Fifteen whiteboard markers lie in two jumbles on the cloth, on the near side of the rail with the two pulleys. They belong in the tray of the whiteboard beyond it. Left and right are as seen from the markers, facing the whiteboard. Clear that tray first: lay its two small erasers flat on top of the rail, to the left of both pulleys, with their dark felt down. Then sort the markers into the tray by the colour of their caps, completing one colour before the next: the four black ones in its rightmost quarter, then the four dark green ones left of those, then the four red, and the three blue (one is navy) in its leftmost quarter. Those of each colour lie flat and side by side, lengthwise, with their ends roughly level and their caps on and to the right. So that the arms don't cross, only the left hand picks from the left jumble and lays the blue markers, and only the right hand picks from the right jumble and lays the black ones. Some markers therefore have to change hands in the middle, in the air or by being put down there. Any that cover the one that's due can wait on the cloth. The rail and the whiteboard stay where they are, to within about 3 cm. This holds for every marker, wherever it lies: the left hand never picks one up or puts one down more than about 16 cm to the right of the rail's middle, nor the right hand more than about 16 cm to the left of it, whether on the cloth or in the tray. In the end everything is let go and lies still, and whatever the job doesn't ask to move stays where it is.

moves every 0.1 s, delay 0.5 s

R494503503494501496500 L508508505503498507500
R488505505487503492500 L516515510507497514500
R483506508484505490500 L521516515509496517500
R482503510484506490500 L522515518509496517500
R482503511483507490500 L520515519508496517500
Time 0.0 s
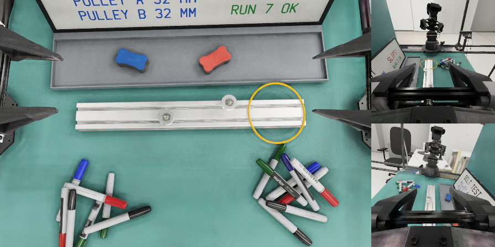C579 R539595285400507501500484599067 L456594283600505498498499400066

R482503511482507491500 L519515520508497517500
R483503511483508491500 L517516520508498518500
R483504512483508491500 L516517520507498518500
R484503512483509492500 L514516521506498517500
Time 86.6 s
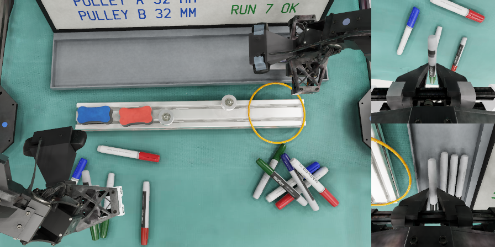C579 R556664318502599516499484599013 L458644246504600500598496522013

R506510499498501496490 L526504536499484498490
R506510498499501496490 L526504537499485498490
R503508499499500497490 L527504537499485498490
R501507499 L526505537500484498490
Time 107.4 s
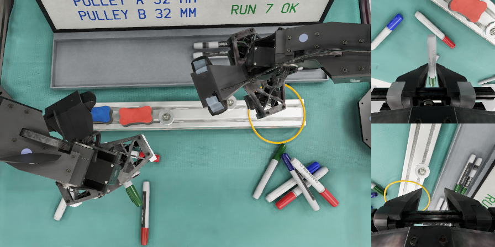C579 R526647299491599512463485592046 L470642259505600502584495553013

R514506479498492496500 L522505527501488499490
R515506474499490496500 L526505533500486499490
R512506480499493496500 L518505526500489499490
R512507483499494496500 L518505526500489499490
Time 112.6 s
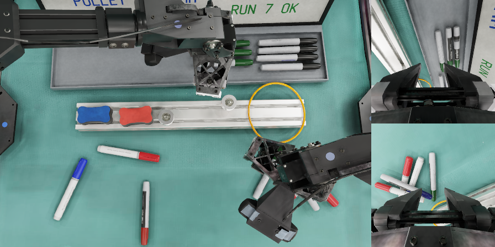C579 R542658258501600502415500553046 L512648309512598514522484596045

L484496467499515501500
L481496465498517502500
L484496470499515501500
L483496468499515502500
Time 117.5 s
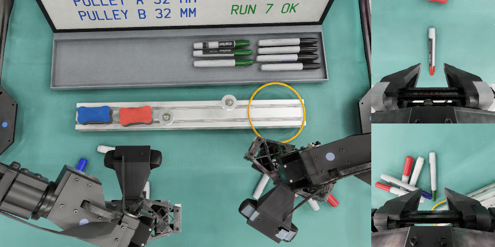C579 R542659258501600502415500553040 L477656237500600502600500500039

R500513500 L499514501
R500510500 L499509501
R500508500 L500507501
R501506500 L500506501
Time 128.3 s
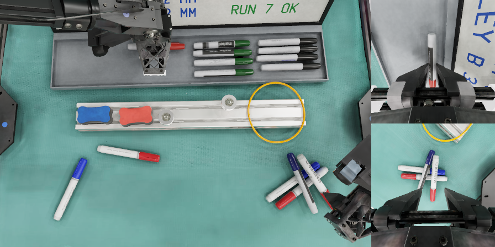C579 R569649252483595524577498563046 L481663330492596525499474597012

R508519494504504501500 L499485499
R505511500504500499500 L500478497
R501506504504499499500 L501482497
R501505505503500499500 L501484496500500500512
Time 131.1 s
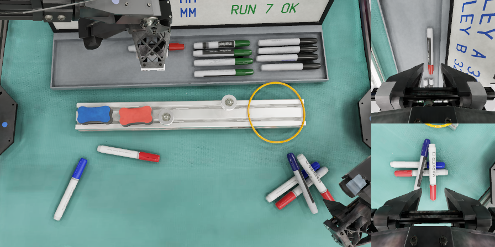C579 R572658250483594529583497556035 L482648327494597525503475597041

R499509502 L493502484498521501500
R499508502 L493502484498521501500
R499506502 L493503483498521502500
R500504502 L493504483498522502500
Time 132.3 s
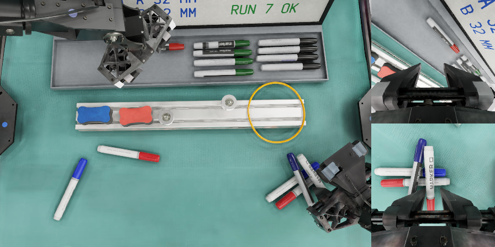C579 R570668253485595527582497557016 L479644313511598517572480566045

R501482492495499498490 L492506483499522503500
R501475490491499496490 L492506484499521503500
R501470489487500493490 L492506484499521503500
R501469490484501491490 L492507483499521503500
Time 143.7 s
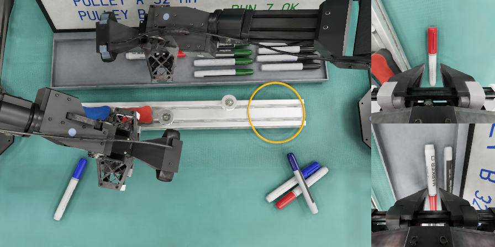C579 R485666327497598522500478598023 L465666268499600499483499401030

R514472476499486504507 L497504499
R515477473499485504500 L499502499
R520483471498483503500 L499501499500500500500
R517485474498486503500
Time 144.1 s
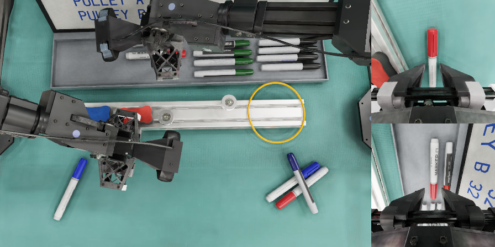C579 R488656323495598519487481597042 L465668268499600499483499401030

R518485473499485503500 L500500499500501500470
R521487470499483502500 L500499499500501499470
R517487474499486503500 L500498499500501500483
R518488472498485502500 L500499499500501500488
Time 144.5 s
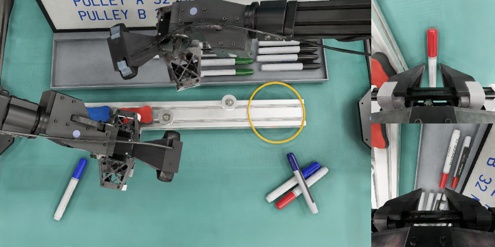C579 R495653315493599516471483594046 L465668268499600499483499401029

R522490471498483502500 L500499499500501500488
R518490475498486502500 L500499499500501500488
R519491473498486502500 L500495499
R523491471498484501500 L499492499
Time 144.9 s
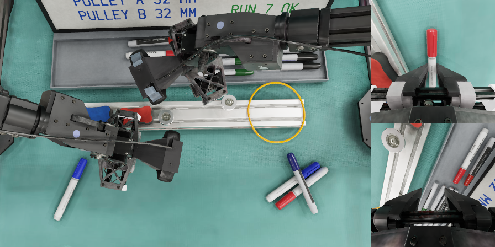C579 R502652306491599512454485587046 L466668268500600499483499401013

R519491475499486501500 L500491499
R519492472499485501500 L502480499
R523493470499483501500 L503469499
R520494474498486501500 L504470498
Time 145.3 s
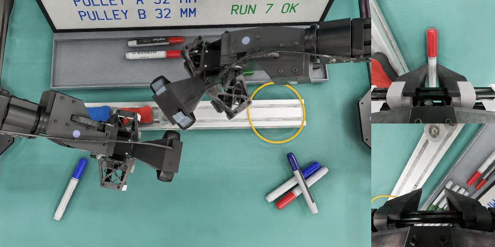C579 R510651298490599508439488578046 L465668268499600499483499401013

R520494473498485501500 L506465498
R523495471498484500500 L505459498500500499490
R520495475499486500500 L506462498
R522496472499485500500 L506475498
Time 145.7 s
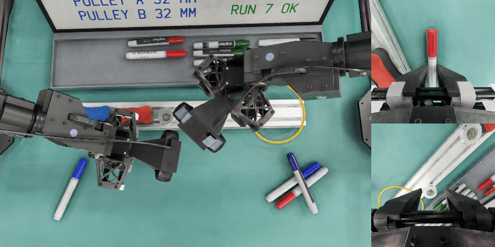C579 R518651290491599505424490565046 L464664268497600500483499401013

R525497471499483500500 L505487498
R520496475499486500500 L505492498
R522497473499485499500 L506492498500500497490
R525498471499484499500 L506492498500500497490
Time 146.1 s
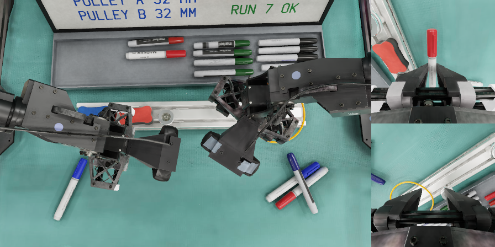C579 R525650281491600502414492550046 L464654268496600500483499401013

R522498475499486499500 L506492498500500497490
R524498473499485499500 L504494498
R526498472499483498500 L502497498
R523498475499485499500 L502498499
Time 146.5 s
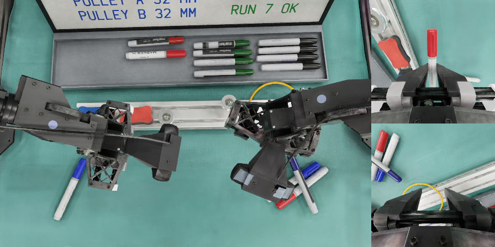C579 R534650271493600500405493531046 L464652268496600500483499401013

R524499473500485498500
R527500472500484498500
R523500476500486498500
R523501476500485499500
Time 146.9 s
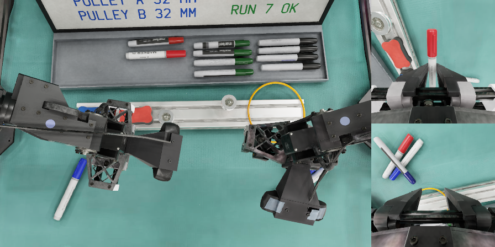C579 R541649264495600499401495515046 L465651268498600500484500401013

R523502478500486499500
R522502477500486499500
R516501484500490499500
R512505488500492499500
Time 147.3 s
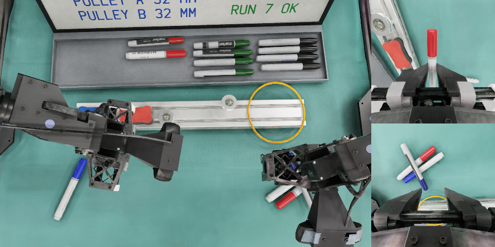C579 R550649255497600498400497496046 L466650268499600500483500401013

R510508491500492499500
R510509491500492499500
R509509491500493499500
R508509493500495498500
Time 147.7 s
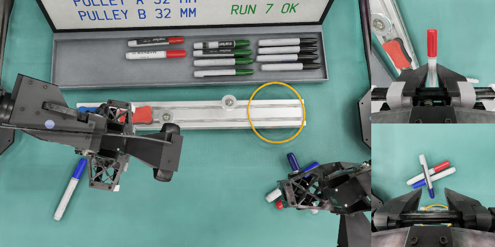C579 R556650248499600499402498480046 L466650268499600500483500401013

R508509494500495498500
R507509494500495498500
R508508493500496498500
R507507494500497499500
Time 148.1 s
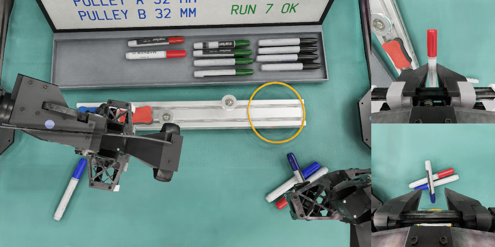C579 R559652245499600499404499472046 L466650268499600500483500401013

R505505496
R504504498
R503504499
R503503499
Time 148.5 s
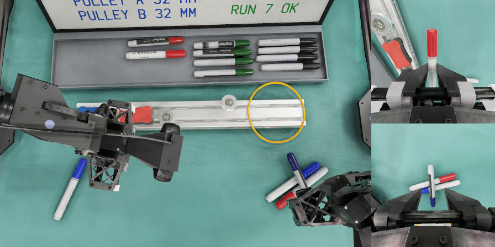C579 R560654244500600499405500468046 L466650268499600500483500401013

R503503499
R502502499
hold
hold
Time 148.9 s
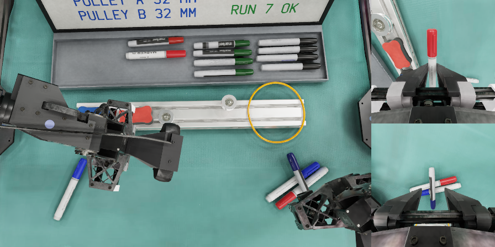C579 R561654243500600498406499467046 L466650268499600500483500401013

hold
hold
R501512500501500500483
R501524500503499500483
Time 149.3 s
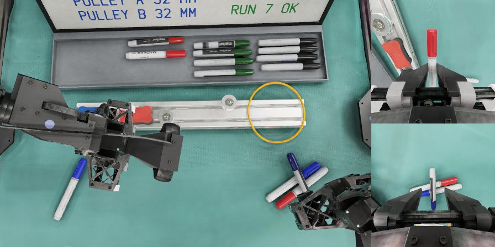C579 R561655243500600499406500467046 L466650268499600500483500401013

R501526500502499500490
R500523500
R499517501
R499513501
R500509501
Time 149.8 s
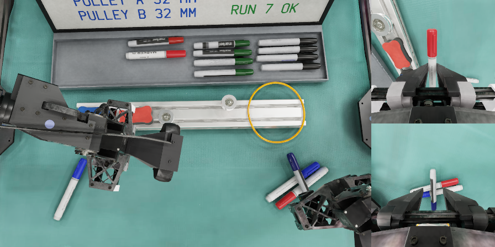C579 R562659243501600500406501466031 L466650268499600500483500401013

R500508501
R500505501
R500503501
hold
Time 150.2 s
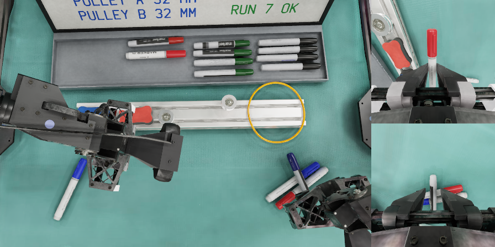C579 R562665243501600501406501465030 L466650268499600500483500401013

R499501501
R499500501500501501471
R499498501500501501471
R499498501500501501484
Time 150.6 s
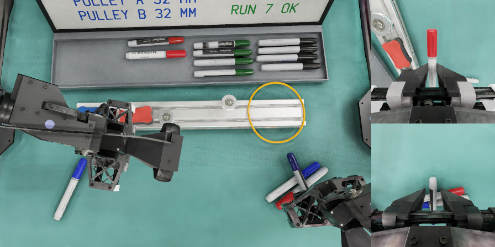C579 R562667243501600501406501465030 L466650268499600500483500401013

R499498500500501500489
R499494500500501500490
R499490500500501500490
R497481499
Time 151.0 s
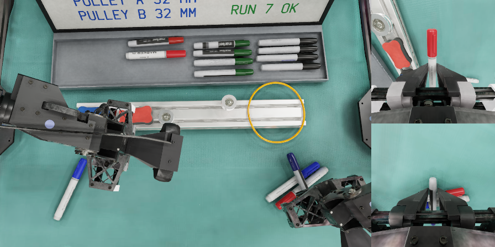C579 R562668243501600501406501465012 L466650268499600500483500401013

R496473498
R495464497
R495460498
R495471497
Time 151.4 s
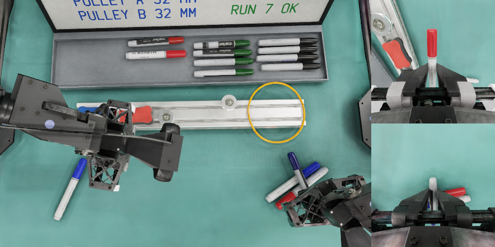C579 R563667244502600502406503465012 L466650268499600500483500401013

R495484498
R495492498
R495494497
R494494497498501503490
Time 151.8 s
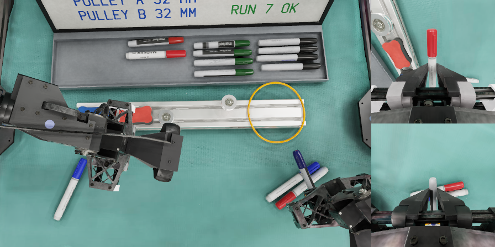C579 R563658244502600502406503465012 L466650268499600500483500401013

R495494497
R496496498
R497497499
R499498499
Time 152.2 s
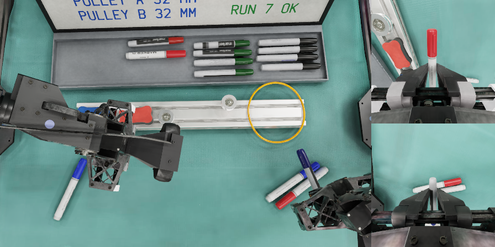C579 R563655244502600502406503465012 L466650268499600500483500401013

hold
hold
hold
hold
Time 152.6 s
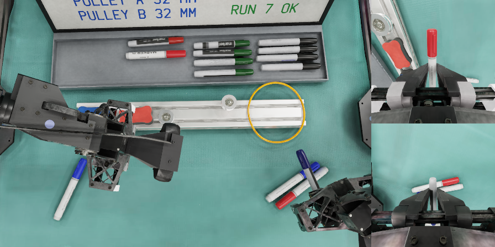C579 R562654243500600501406501466012 L466650268499600500483500401013

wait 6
R484500501500505500490
R470500503501510499490
R466502505501512499490
R464502506501512499490 L504493512501499500490
R462502505501512499490 L507487525503497500490
R460502506501513499490 L510482534504496500490
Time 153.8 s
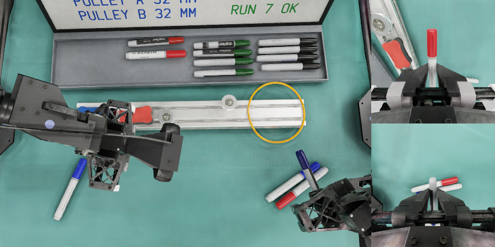C579 R559653242499600500405499468012 L466650268499600500483500401013

R460502506501513499490 L513485540504495500490
R461502506501512499490 L513489542504495500490
R461501505501512499490 L513493544504495500490
R472501504500509499490 L509497533503496501490
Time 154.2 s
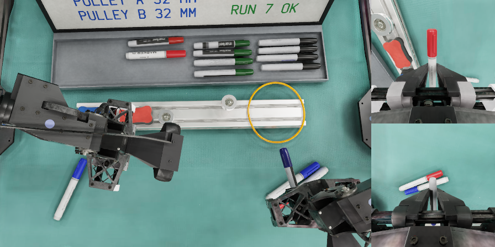C579 R545653244499600500401499483012 L467648271498600502485501401013

R472501504500509500490 L509501533503497502490
R468501503500510500490 L511504535503497502490
R462500504501511500490 L512505543504496502490
R472501505501508499490 L509505534503496502490
